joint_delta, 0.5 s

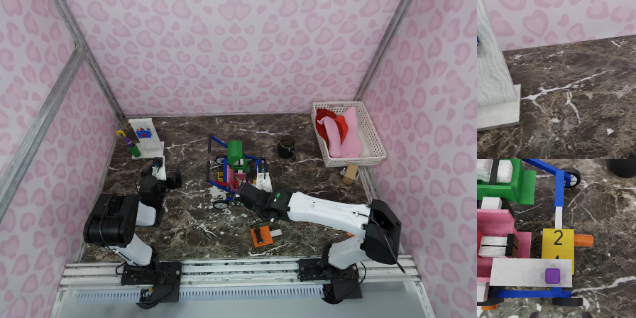R joints 63 81 59 -46 39 54, 232 -81 162, 69 -3 -72, 1 -100 4, 28. L joints -3 91 15 63 0 3, 376 288 107, 97 -4 -24, -6 -100 -6, 95. Camera -178 11 986, 55 -1 -83, -2 -100 0

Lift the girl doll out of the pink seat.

R501494504515503507501
